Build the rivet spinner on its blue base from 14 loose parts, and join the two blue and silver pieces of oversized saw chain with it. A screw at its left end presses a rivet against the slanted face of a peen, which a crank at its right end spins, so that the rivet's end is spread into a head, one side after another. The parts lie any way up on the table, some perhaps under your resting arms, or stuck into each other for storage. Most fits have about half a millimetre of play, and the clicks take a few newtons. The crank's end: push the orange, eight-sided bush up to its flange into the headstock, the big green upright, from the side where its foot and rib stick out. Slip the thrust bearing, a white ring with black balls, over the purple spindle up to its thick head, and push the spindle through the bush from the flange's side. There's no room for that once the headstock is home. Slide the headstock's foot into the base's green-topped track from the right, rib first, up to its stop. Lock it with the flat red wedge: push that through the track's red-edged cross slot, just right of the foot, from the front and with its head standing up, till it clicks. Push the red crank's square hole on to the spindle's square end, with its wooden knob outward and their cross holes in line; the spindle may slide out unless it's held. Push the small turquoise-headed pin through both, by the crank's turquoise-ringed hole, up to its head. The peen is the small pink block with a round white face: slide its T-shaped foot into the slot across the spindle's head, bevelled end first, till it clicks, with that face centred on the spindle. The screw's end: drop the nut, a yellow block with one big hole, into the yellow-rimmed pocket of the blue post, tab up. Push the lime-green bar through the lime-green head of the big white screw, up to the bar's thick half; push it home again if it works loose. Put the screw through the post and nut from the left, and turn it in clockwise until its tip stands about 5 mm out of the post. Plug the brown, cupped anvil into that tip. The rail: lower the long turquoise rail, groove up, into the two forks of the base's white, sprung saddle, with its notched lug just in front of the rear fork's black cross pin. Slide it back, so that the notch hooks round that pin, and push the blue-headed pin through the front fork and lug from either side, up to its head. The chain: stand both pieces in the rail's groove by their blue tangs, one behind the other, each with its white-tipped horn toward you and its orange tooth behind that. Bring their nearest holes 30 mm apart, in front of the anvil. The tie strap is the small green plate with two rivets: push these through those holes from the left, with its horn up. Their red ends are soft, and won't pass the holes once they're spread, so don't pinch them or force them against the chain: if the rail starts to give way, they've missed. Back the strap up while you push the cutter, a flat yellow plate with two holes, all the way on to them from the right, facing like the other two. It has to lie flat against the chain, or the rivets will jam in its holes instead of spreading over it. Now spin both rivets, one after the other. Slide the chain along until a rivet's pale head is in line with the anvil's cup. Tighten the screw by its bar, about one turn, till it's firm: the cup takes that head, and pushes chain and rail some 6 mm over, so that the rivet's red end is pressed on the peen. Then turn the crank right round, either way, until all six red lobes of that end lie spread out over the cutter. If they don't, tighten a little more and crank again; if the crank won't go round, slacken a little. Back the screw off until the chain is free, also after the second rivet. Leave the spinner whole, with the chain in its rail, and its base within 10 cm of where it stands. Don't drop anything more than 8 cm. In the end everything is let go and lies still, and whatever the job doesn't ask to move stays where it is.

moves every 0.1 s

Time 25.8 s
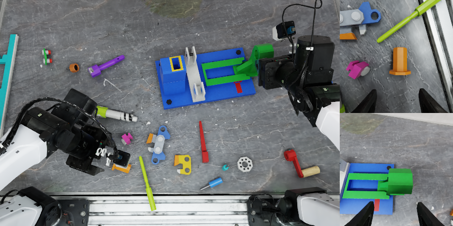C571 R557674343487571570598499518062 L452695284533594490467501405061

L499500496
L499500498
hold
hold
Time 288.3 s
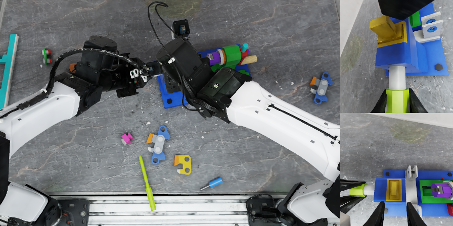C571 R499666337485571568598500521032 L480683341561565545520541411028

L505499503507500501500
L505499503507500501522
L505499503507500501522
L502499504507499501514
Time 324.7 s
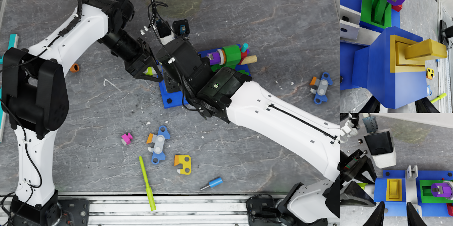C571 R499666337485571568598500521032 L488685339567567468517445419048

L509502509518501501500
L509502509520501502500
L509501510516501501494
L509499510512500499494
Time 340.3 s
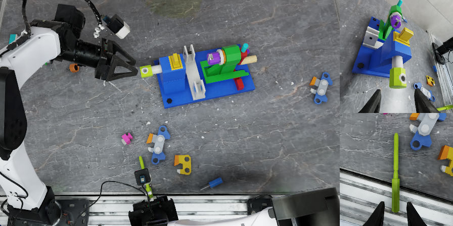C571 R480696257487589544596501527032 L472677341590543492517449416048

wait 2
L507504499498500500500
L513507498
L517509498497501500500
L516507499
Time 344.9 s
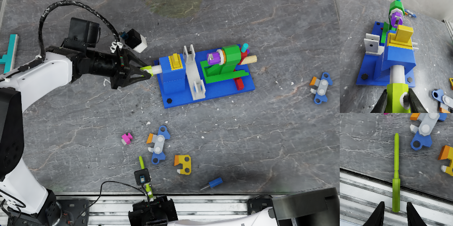C571 R480696257487589544596501527032 L480682340586550508521479404028

L504501504536501508500
L504501504535501508500
L504500504535501508500
L504500504535501508500
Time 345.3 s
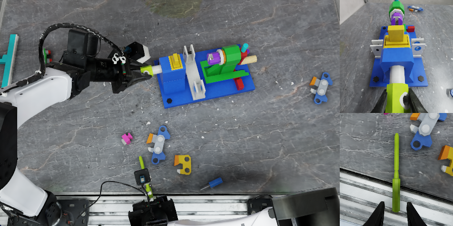C571 R480696257487589544596501527032 L481682340583550522522508403028

L504500505535501508500
L504500505535501508500
L503500504535501508500
L503499504535501508500
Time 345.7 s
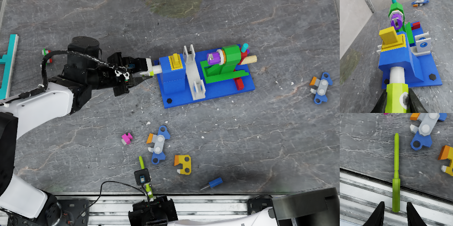C571 R480696257487589544596501527032 L481682340581546536520536409028

L503499504535500509500
L503499504534500509500
L503499504534499509500
L503499504534499509500
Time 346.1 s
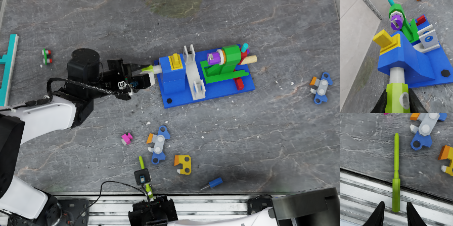C571 R480696257487589544596501527032 L481682341579538548517561423028

L503499503526499508500
L503499503517499506500
L503500503510499504500
L503500503507499503500
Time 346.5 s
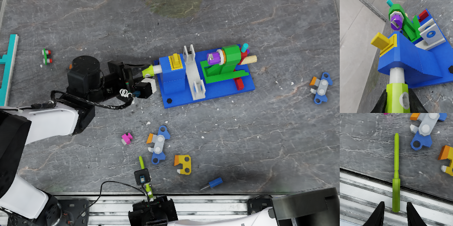C571 R480696257487589544596501527032 L481682341578534552515572432028

L503500503506499503500
L503500503506499503500
L503500502505499503500
L503500502505499503500
L504500502504500501500
L504500502504501500500
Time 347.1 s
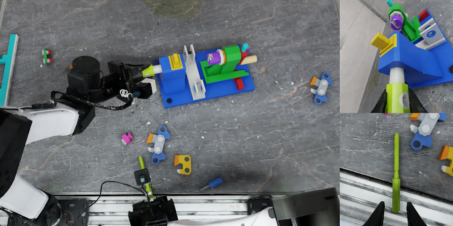C571 R480696257487589544596501527032 L481682341578533552515572433028

L504500502503501500518
L504500502503501500518
L502499500502501500512
L499495501
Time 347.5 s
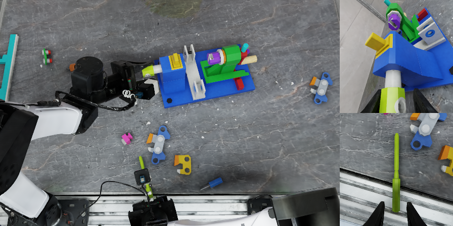C571 R480696257487589544596501527032 L483683341579533552514573433045

L498494501
L498495500
L498496500
L498496500
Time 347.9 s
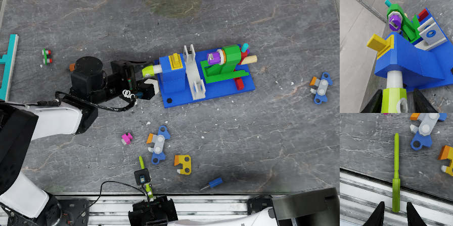C571 R480696257487589544596501527032 L483683342579532552513574434045

L492494495
L488492491
L484493488
L488499489
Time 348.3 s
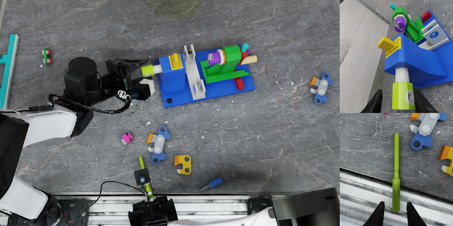C571 R480696257487589544596501527032 L480679341579529554515576437045

L490504489497501501500
L491505489497501501500
L489504488496501501500
L490504488496501500500
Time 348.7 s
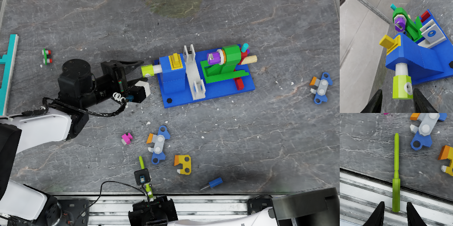C571 R480696257487589544596501527032 L477678339579529555515577437045

L490504489496502500500
L491505489496502500500
L492505490496502501500
L495506490496502501500
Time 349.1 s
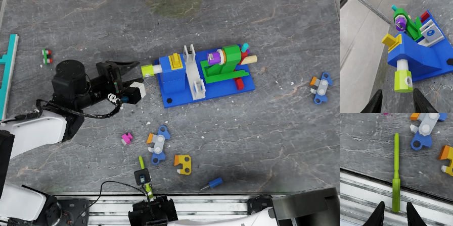C571 R480696257487589544596501527032 L475677338579529554515577438045

L497508491496502501500
L497509492496501501500
L498509493496501501500
L498509493496501501500
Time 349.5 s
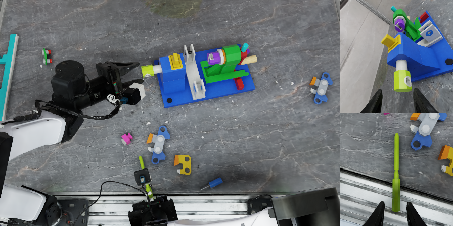C571 R480696257487589544596501527032 L475677337579529554514577437045

L498508494496501500500
L498507494496501500500
L498504497
L499501498
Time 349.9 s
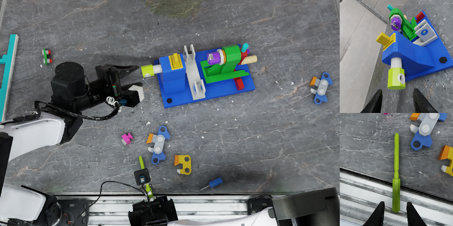C571 R480696257487589544596501527032 L474679336579531552513575435045

hold
hold
hold
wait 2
R499507505
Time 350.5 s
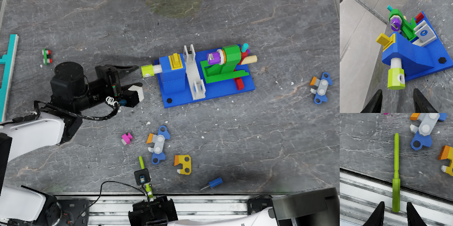C571 R480696257486589544596501527032 L474679336580531552513575435045

R498513508
R498518511
R502519510501501498500
R503519511
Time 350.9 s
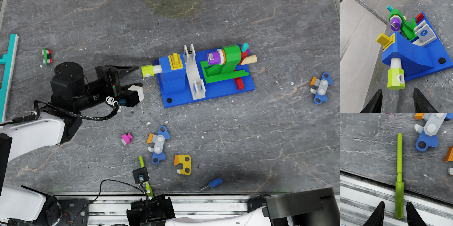C571 R478699258485589544596503527032 L474679336579531552513574435045

R503516510
R503516510
R504516510
R504516509
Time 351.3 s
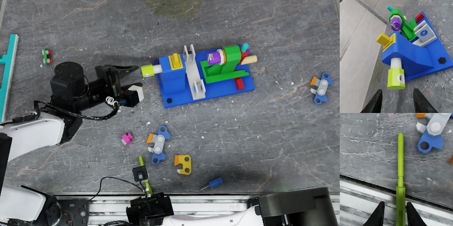C571 R478702259485588544596503527032 L474679336579531552514574434045

R504515509
R505513509
R505511508501500498489
R506510506501500497489
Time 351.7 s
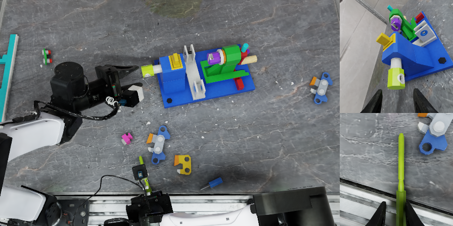C571 R477703260484588544596504527025 L474679336579531552514574434045

R506509505501500497493
R506508505
R506508505
R506507505
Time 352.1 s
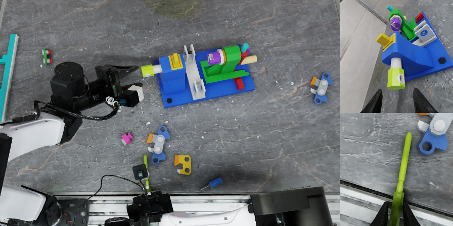C571 R478705261486588544596502527022 L474679336579531552514574434045

R505504504500500498490
R502501502500500500490
R500500501500500500495
hold
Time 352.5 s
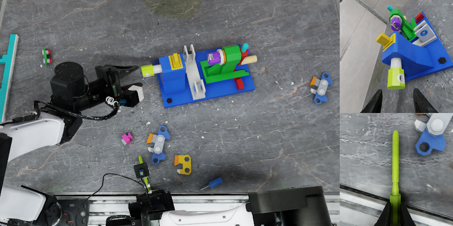C571 R479705262487589545596501527014 L474679336579531552514574434045

hold
hold
R500499500500500500487
R500499500500500500487
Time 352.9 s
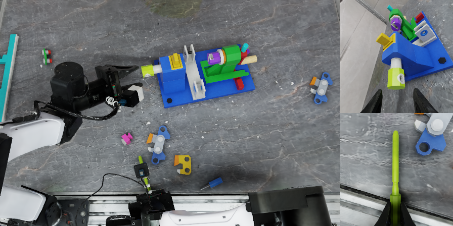C571 R479705262487589545596501527014 L474679336579531552514574434045

R500499500500500500488
R500499500500500500488
R500499500500500500488
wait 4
R500485503 L486501501
R501470505 L471501501
R500465506 L469500500
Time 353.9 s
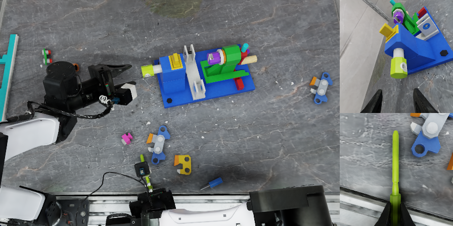C571 R480704263489589545596498527013 L468679338577532555516574435045

R499462517500501503490 L473499496
R500466528501501504490 L478499493501505501500
R504471538502501502490 L477501492500505501500
R502479527 L484502493500504501500
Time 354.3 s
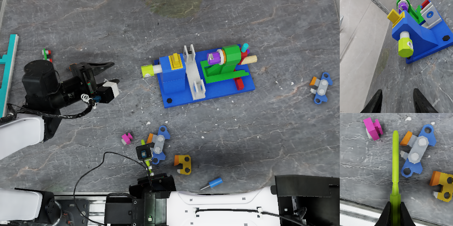C571 R481696272489588546597500523013 L458678338577531556517575436045

R502480526502499502490 L485502492500505501500
R502479529502499502490 L483503492499506500500
R502476536502499503490 L475502493499505500500
R500479529502499504490 L483500494500505500500
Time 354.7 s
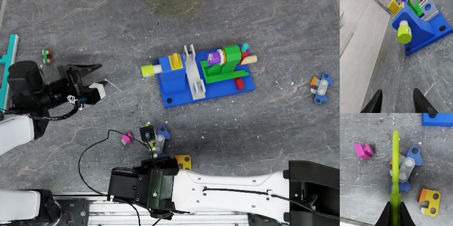C571 R484693283492588547598498521013 L449680338576532556517574435045

R498478528502498504490 L486497495501505500500
R497478529502498504490 L484495496502506500500
R496475536502499505490 L476494499502505500500
R494476529502499506490 L483494499502504500500
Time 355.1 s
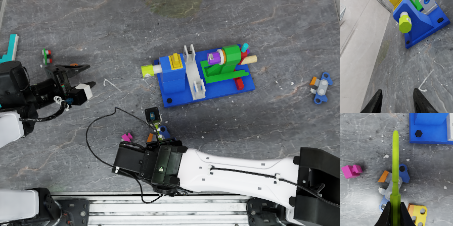C571 R487690293495587548598495519013 L441680338576532557516574435045

R490475526502498507490 L496496496501506499500
R489476522502497507490 L505498494500506499500
R488476522502498507490 L505498496500505499500
R489477522502499508490 L505497498500504499500
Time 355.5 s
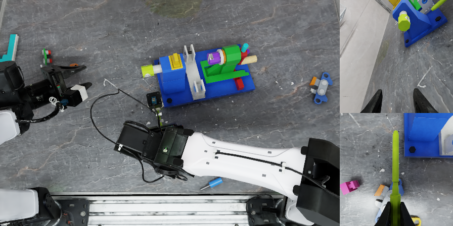C571 R487687300495587549598495520013 L440680337577532555515574435045

R489479518502499507490 L505496499500504499500
R488482511501498507490 L504496500500503499500
R486483509501498507490 L502498500
R486485509501498507490
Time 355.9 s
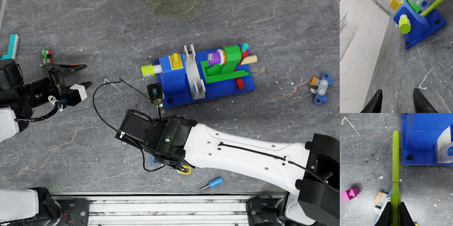C571 R488686304494587550598496520013 L441679337579531553514575435045

R486486510501498507490
R486487511501499506490
R485488511501499506490
R485490510501499506490
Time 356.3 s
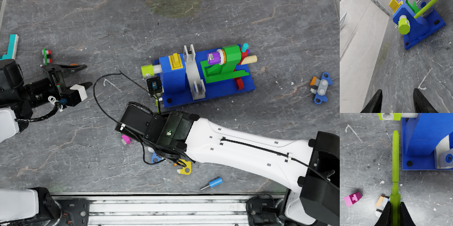C571 R487683307492586551598497520013 L441679337579531553514574435045

R487494507500498505490
R488496504500498504490
R488496502500499504490
R487495502500499505490
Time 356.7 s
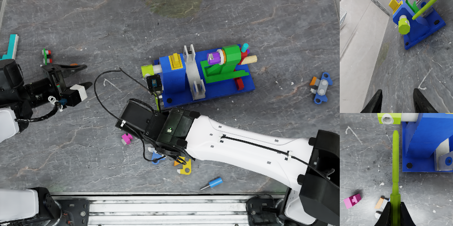C571 R487683308492586550598497520013 L441679337579531553514574435045

R487495502500499505490
R487495501500499505490
R489495502500499504490
R493497501
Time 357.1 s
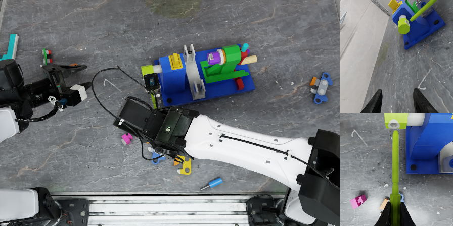C571 R484682309489586550598500521013 L441679337579532553514574434045

R496499500
hold
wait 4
R501499502
R500498503
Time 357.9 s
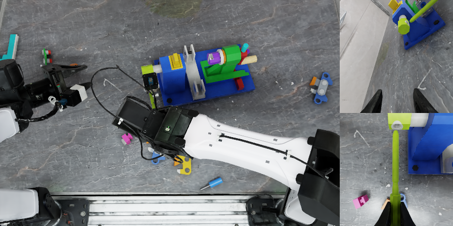C571 R483682309488586550598501521014 L441679337579532553514574434045

R500498502
R501499502
R502501501
R503501501
R503501501
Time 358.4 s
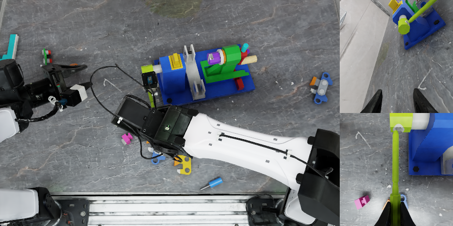C571 R483682309488586550598501522014 L441679337579532553514574435045

R502501501
hold
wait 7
R501501499499501499490
hold
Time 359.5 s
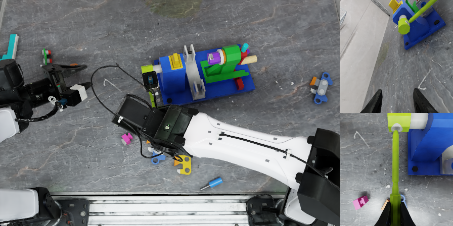C571 R484682309489586550598500521014 L441679337579532553514574435045

hold
hold
R499497500
R499498500
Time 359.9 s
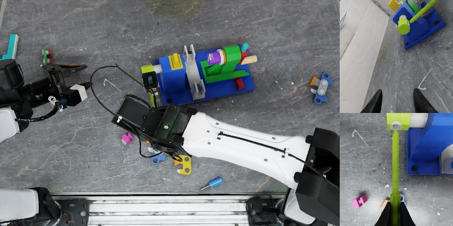C571 R484682309490586549598500521014 L441679337579532553514574435045

hold
hold
hold
R499499502
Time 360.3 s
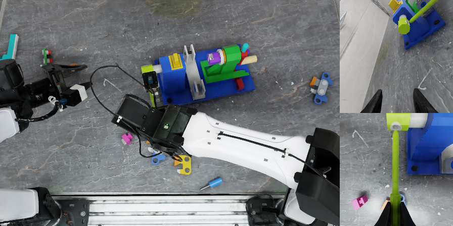C571 R484682309489586549598500521013 L441679337579532553514574435045

R499498504
R499499504
R500500503
R501502501
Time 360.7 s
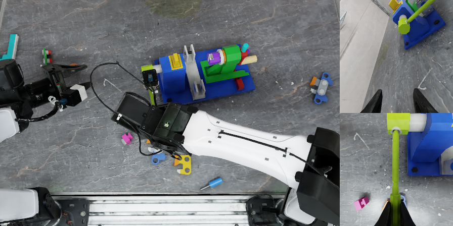C571 R483681310489586550598501520013 L441679337579532553514574435045

R501502500
R501502500
R501502500
R501502500
R501502500
R501502500
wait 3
R500501502
R499501504
R499501504
R499499502
R498497502
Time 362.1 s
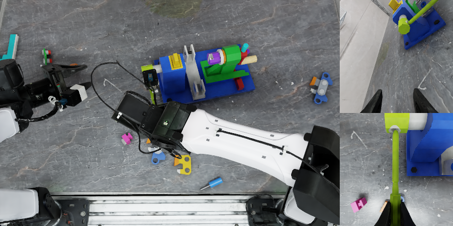C571 R484683311490587549598500520014 L441679337579532553514574435045

R498497502
R498497502
R498497502
R498497502
R499498501
hold
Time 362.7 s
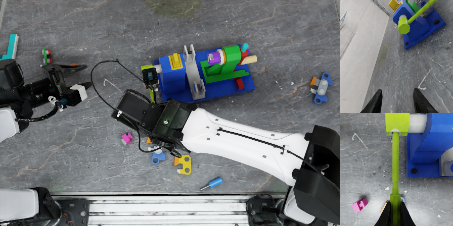C571 R484682311489586549598500520014 L441679337579532553514574435045

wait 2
R499499502500500500508
R498499505
R497499508
R498500509
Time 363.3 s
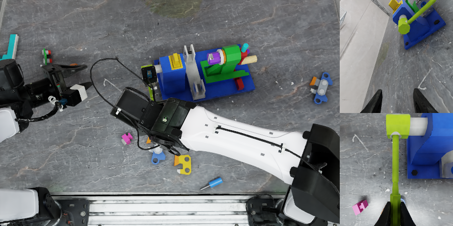C571 R483682313490586549598500520014 L441679337579532553514574435045

R498499509
R498499509
R498499506
R499499504
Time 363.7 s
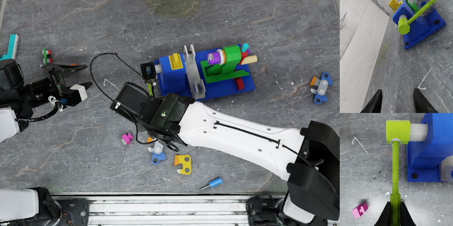C571 R483682314490587549598500520014 L441679337579532553514574435045

R499500503
R499500503
R499500503
R499500503
R499500503
R499500503
R499500503
R499500502
R499500502
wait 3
R499499502
R498499504
R498499505
R498499506
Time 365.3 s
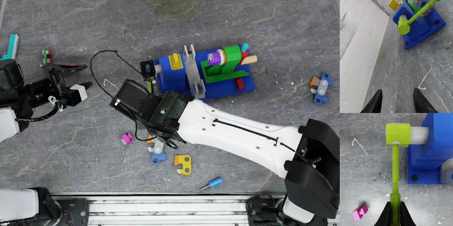C571 R482682316489587549598501520014 L441679337579532553514574435045

R499499503
R500499499
R501499496
R501499496
R501498496
R501499496
R501499496
R501498496
R502499497
R502499498
R503499498
R502499498
R502499499
